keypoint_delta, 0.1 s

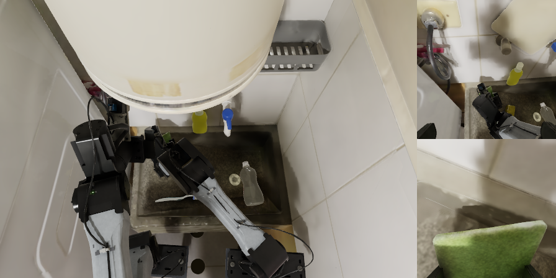R -167 1088 501, -8 70 71, 93 -20 31, 64. L -179 619 325, 4 56 83, 100 -1 -5, 92. Camera 1097, 1 90 44, 100 -1 0

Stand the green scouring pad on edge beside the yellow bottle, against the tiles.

R504491501518461546512454523 L500500500500499500500499500
